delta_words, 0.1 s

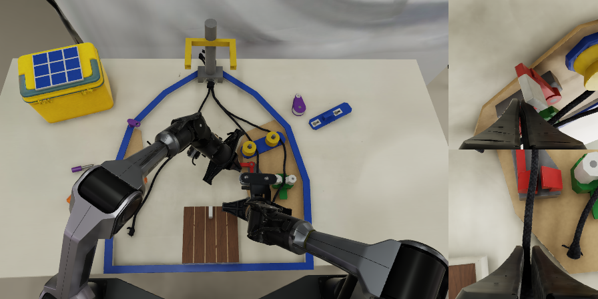R 116 785 210, 6 92 40, 99 -2 -11, 6. L 72 803 323, 56 82 -11, 53 -26 81, 0. Camera 857, 4 90 42, 100 -5 0

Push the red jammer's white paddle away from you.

R left 6 down 3 near 2 tipleft 1 close 6 L left 8 down 1 away 24 tipaway 1 tipleft 1 open 1
